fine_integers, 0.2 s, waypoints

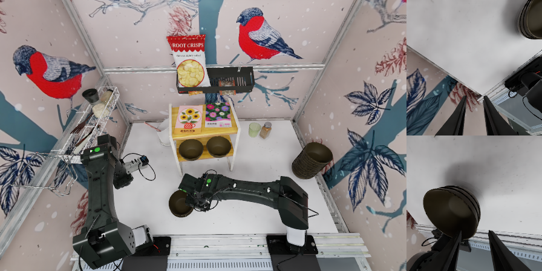R 148 103 103, 8 30 -95, -25 -92 -31, 43. L 208 382 221, 13 7 -99, -80 -58 -15, 29. Camera -119 51 897, 64 1 -77, -1 -100 -2
14771,10346,10341,-28044,3717,-589,4306,20758,38183,22081,-26850,13749,-1299,2860

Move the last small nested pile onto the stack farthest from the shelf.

15222,11288,6614,-28086,3733,-517,4362,20738,38178,22063,-26855,13733,-1290,2924
